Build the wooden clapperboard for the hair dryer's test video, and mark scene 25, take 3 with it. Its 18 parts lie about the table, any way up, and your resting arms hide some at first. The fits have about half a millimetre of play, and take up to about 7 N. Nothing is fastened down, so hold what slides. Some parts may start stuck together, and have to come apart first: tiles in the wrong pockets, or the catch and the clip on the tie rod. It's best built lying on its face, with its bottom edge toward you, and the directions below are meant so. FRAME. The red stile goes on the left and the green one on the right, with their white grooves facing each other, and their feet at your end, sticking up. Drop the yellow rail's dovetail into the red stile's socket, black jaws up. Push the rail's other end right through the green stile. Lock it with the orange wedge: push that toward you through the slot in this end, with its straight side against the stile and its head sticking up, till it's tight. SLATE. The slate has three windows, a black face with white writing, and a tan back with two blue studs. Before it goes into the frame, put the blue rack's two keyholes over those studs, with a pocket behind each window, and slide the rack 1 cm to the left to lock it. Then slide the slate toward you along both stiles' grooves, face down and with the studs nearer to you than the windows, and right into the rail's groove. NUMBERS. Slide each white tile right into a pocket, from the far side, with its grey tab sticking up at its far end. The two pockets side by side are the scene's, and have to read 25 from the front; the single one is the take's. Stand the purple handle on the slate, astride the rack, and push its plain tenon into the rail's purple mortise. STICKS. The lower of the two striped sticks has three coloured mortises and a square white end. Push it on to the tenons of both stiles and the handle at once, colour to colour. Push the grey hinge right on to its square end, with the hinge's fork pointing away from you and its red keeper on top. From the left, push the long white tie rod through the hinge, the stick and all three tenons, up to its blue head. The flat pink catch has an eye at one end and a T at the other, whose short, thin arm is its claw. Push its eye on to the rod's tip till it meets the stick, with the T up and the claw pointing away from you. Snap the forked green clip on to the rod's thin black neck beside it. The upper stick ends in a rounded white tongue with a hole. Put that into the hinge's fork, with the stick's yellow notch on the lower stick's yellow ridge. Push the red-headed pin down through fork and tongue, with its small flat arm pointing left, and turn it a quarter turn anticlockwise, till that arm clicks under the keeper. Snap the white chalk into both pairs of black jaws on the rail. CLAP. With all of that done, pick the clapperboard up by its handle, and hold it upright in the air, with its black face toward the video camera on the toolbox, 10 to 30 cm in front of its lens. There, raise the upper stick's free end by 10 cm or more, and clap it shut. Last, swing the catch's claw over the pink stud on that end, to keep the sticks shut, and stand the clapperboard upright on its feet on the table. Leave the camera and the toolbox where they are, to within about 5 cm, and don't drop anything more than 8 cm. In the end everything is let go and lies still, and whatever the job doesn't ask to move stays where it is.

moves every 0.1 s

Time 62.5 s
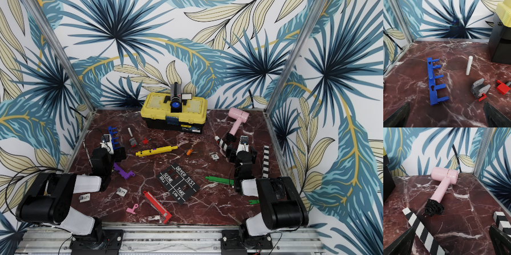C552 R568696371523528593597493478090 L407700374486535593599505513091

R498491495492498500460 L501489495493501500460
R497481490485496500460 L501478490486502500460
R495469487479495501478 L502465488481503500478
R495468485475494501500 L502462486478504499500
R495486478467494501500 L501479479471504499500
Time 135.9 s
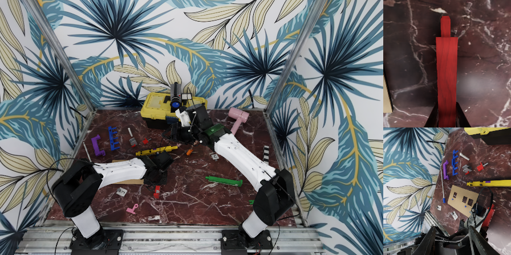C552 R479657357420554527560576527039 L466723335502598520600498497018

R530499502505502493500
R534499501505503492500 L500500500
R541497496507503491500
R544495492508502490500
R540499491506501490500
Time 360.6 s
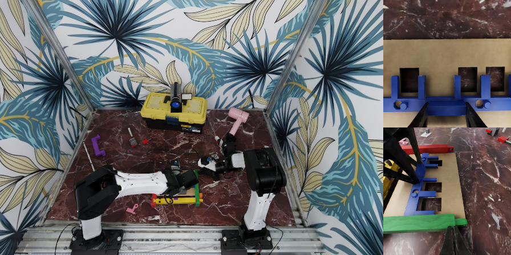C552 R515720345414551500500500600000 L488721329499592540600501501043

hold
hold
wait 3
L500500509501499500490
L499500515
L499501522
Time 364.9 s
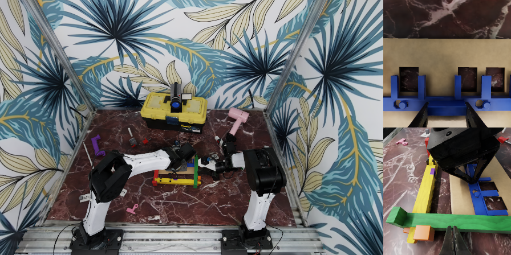C552 R515720346414551500500500600000 L488721356499591541600500502043

L501500498
L501499498
L501499498
L501499498
L501499498
L501500498
L501500498
L501499498
L501499498
L501500498
L500500498
L501500498
L500500498
L501500503
L501500508
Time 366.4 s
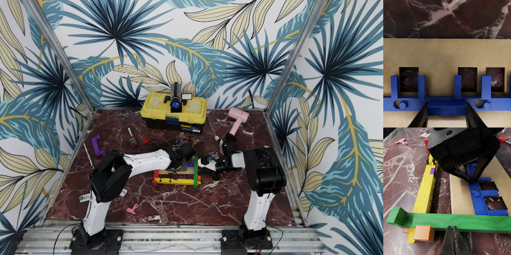C552 R515720346414551500500500600000 L488721357498591541600501502043

L502500512
L502500516500501499490
L502500518
L502500519501501499490
L502500519
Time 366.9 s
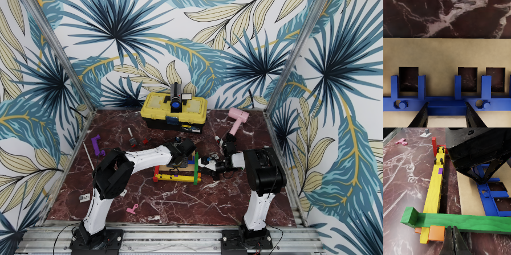C552 R515720346414550501500499600000 L489721361498592539600502500043

L503500518501502499490
L502500519
R500500498 L502500522503500498490
R500501497 L501500524503499498490
R500501496 L501500526504498498490
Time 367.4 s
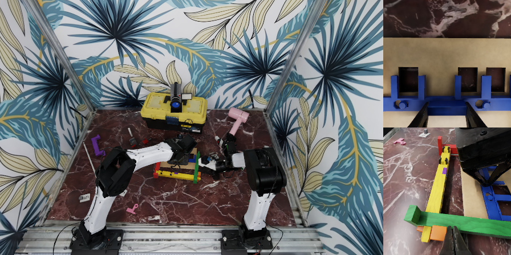C552 R515719347414550502501497600000 L490721365500593538600503494043

R500501496 L500500528504497498490
R500502495 L499501530505496497490
R499502494 L499501532505495496490
R499502493497500500500 L498502534506494496490
R499503492496500500500 L497502532506493496490
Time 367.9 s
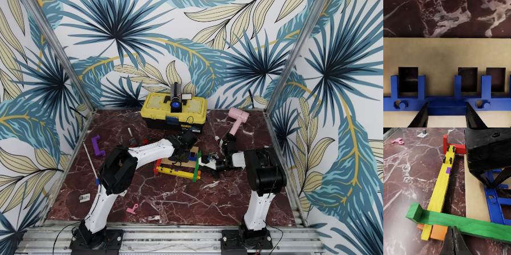C552 R515719348413550503501496600000 L491720368501593536599504488043

R500503491496499499500 L497502532507492496490
R500503491496499499500 L497502534507491496490
R500503490496499499500 L496502535507491495490
R500504490495499499500 L496502537508491495490
R500504489495499499500 L496503538509490494490
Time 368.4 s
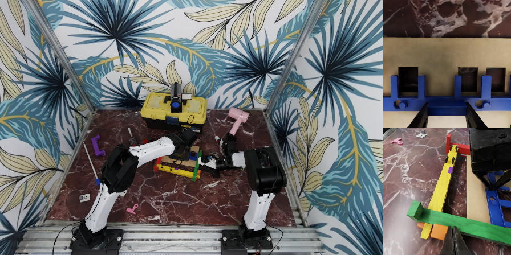C552 R515718349413550504501495600000 L492720369501594534599504485043

R500505488495499499500 L496503540509489495490
R500505488495499499500 L496503539509489495490
R500505487494499499500 L495503538510488495490
R500505486494499499500 L494503536511487494490
R500505486494499499500 L494503536511487494490
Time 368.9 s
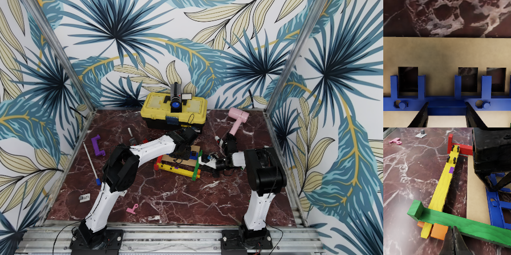C552 R515718349413550504501494600000 L493720370502595532598504483043

R500505486494499499500 L494503536511487494490
R500505486494499499500 L494503536511487494490
R500505486494499499500 L494503536511487494490
R500505486494499499500 L494503536511487494490
R500505486494499499500 L494503536511487495490
R500505486494499499500 L494503536511487495490
R500505486494499499500 L494503536511487495490
R500505486494499499500 L494503536511487495490
R500505486494499499500 L493503536511487495490
R500505486494499499500 L493503536511487495490
R500505486494499499500 L500500500500500500490
R500505486494499499500
R499505486494499499500
R499505487494499500500 L499501502
R499504488495499500500 L498501503
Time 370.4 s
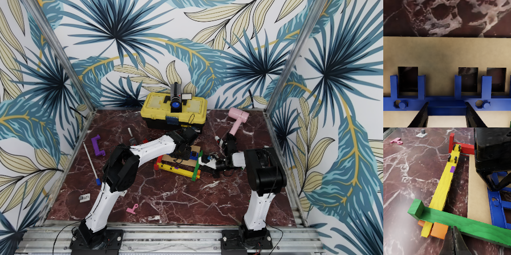C552 R515719349414550504501495600000 L493720370502595532598504482043

R499504488495499500500 L498501503
R499504489495499500500 L498501503
R500502493496499500500 L498501503
R501500497498500500500 L498501503
R502498501499500500500 L498501503
R503495505500500500500 L498501503
R505488506 L499501503
R506481507 L498500503
R514475507 L498500504
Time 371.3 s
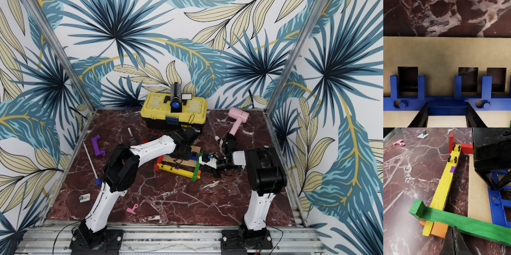C552 R516718348414551501501500600000 L493720370502595531598503482043

R522469507504500501500 L498500505
R530464507506500501500 L498500504
R534462507507500501500 L498500504
R537461509508500501500 L500499498
R539461513511500500500 L505500489497505501490
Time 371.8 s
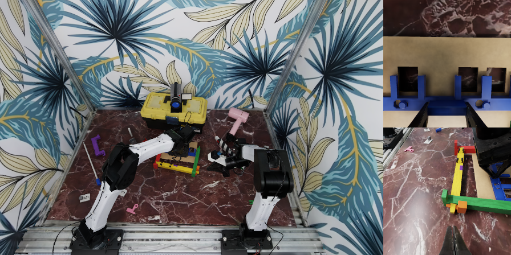C552 R527709346414551499502506600000 L490720375500594535599504489043

R528468512512499500500 L507500487496505501490
R516477511512498500500 L506501487496505500490
R508484511511498500500 L506500489497505500490
R506486515512499499500 L504500492497504500490
R506488518513500499500 L501500494498503500490
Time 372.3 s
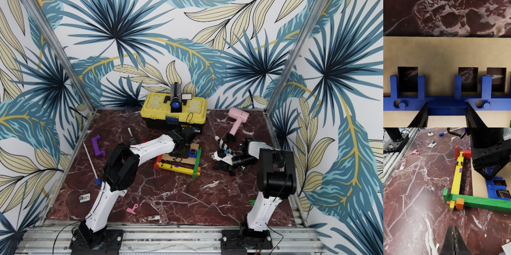C552 R531705345413549497501506600000 L492720373501594534599504486043

R506489519513501499500 L500500495
R505490517511501499500 L500500496
R504492514509501499500 L499500496
R503496510506501499500 L499499496
R502500505503501500500 L499499497
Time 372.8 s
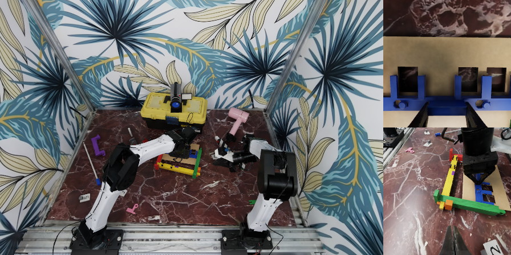C552 R532702349414550502501496600000 L492720372502594533599503485043

R501501502 L498499497
L498499497
L499499498
L499499498
hold
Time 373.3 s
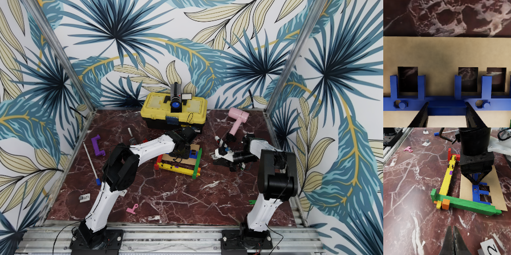C552 R532702350414550503501495600000 L492720372502594533599503484043

hold
hold
R500501498
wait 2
L498499501
R500501498 L498500492500497500490
R500501498 L498500483501494499490
L498501476501492499490
R500501498 L499501475502490498490
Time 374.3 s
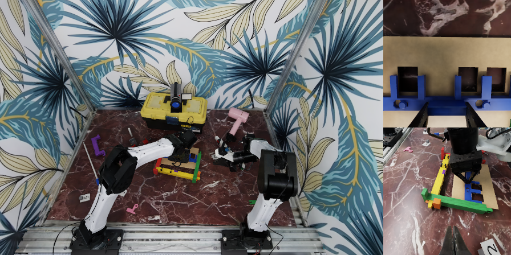C552 R532702350414550503501495600000 L491720365501595532599503487043

L500501478503489498490
L499501480504489498490
L499501480504488498490
L499501480504488497490
L499501482504488497490
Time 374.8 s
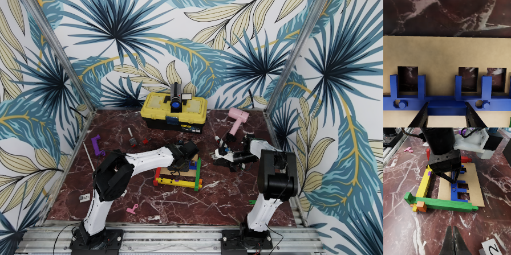C552 R532702349414550503501496600000 L491720353499594533600502496043

L499501485504489497490
L500500490504490498490
L500501493504491498490
L500501496504492498490
L499501496503492498490
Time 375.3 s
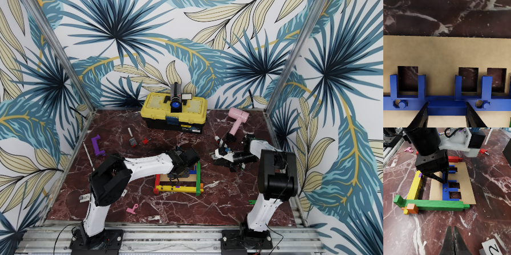C552 R532702349413550503501496600000 L491721346498594534600501504043

L499501498503493498490
L500503498503493498490
L500503498503494499490
L500504499503495499490
L500503502503496499490
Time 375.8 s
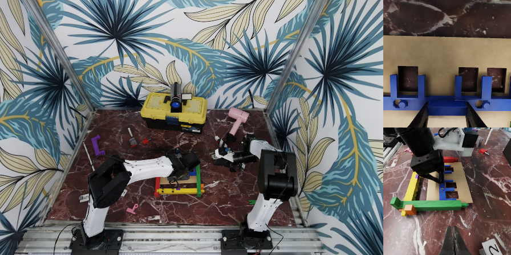C552 R532702349413550503501496600000 L490721344498594535600500508043

L500503503503496499490
L500503504502497500490
L500502504502497500490
L500502505502497500490
L500502505502497500490
L500502505502497500490
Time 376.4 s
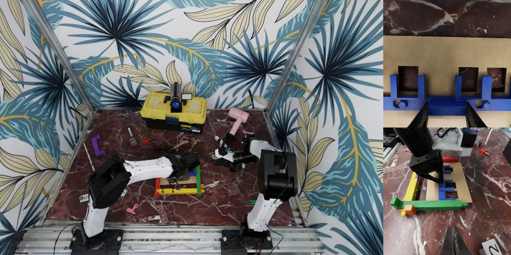C552 R532702349413550503501496600000 L490721343498594535600499508043

L500502505502497500490
L500502505
L500502504
L500503504
L501503503
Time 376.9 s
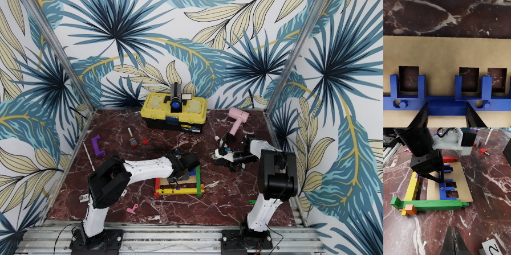C552 R532702349413550503501496600000 L490721344497593536599499510043

L501502503
L501502502
L501502502
L501502501
L501502501
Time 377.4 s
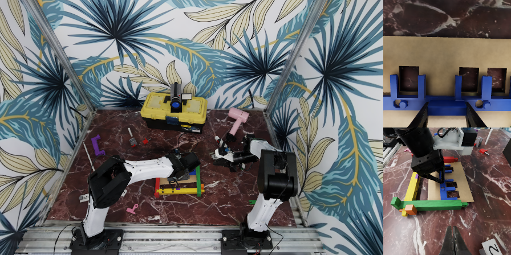C552 R532702349413550503501496600000 L490721344497593536599499511043

L501502500
hold
L500502499
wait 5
L500501501500499500490
L500501503500498500490
L500501503
hold
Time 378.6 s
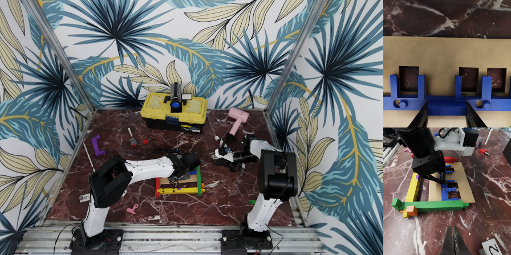C552 R532702349413550503501496600000 L491721345497593537599499511043

L500501499500499500518
L500500499500499500518
L499499498500499500513
L497498496
L497492493
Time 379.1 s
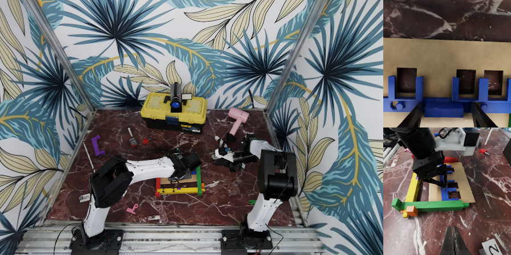C552 R532702349413550503501496600000 L492721346497592539599498512060

L498487491
L493477491496501500500
L488468493494501500500
L478463498489502498531
L474461503486502496531
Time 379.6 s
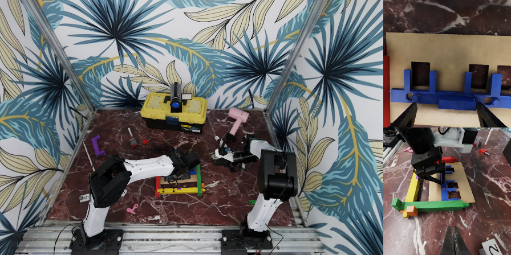C552 R532702349413550503501496600000 L486719344492594532599504513082

L471462507486502495516
L483469502490504495500
L489479496491506494500
L493485495492506494500
L493487497492505493500
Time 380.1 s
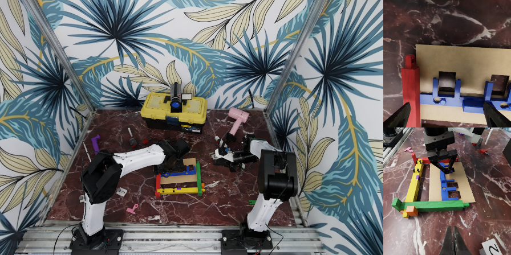C552 R532702349413550503501496600000 L478716347492598520599505513090

L491487499494504493500
L492488498494504493500
L495488496495504494500
L496488495496504494500
L495489495496504494500
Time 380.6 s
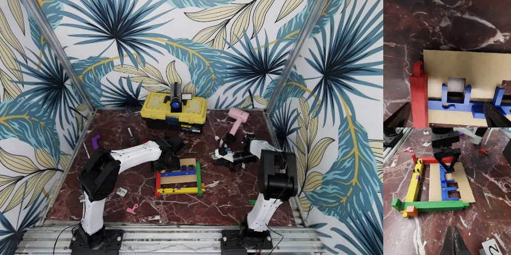C552 R532702349413550503501496600000 L474718349495599513599504513090

L494490496495503494500
L497488496497503494500
L500486496498503495500
L502486495499503495500
L503486495499503495500
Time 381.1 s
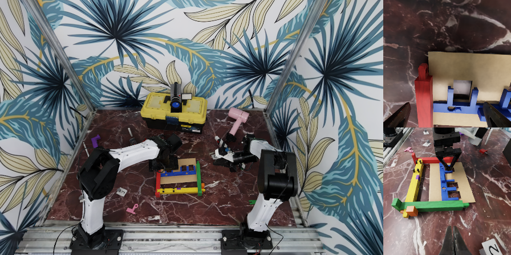C552 R532702349413550503501496600000 L472718349496599511599503512090

L502486495499503495500
L502486495500502495500
L501486496500502496500
L501488498
L501494500
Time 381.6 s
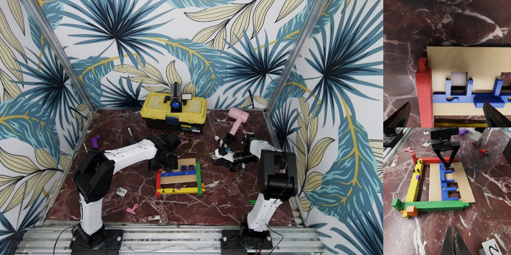C552 R532702349413550503501496600000 L473715348500599510600499510090

hold
hold
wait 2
L500506503
L500511504500501501500
L500512504
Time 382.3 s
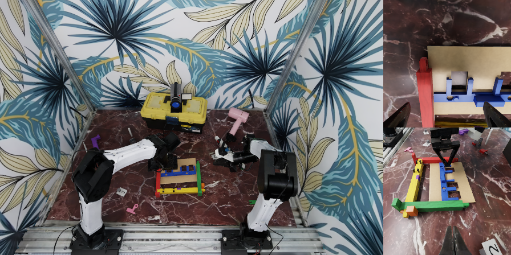C552 R532702349413550503501496600000 L473715348500600510600499509090

L500516503
L500519502
L499522501
L499524501
L499523501
